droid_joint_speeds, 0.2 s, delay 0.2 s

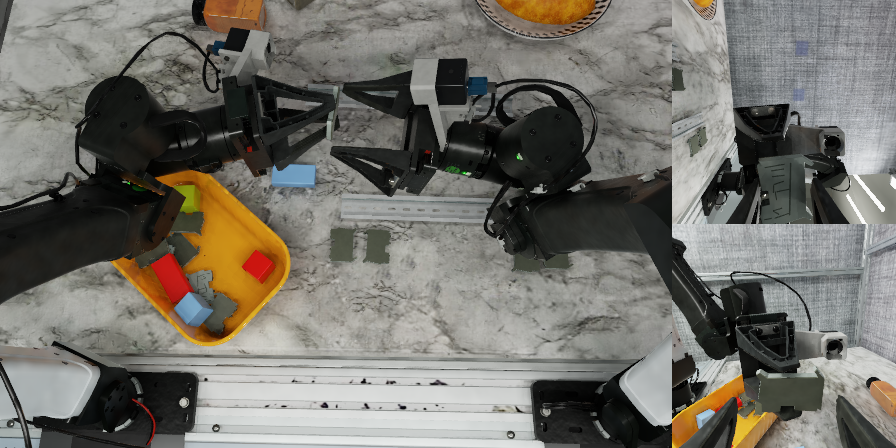R joints 31 104 33 88 -48 17, 276 13 211, 16 97 19, 99 -15 -7, 68. L joints -22 88 31 63 56 -95, 281 37 219, 20 -98 5, 0 5 100, 35. Camera 7 -6 712, 30 6 -95, 2 -100 -5

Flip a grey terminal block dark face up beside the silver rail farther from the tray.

[0.00, 0.00, 0.01, 0.00, 0.00, 0.00, 0.25, 0.00, 0.00, 0.00, 0.00, 0.00, 0.00, 0.75]
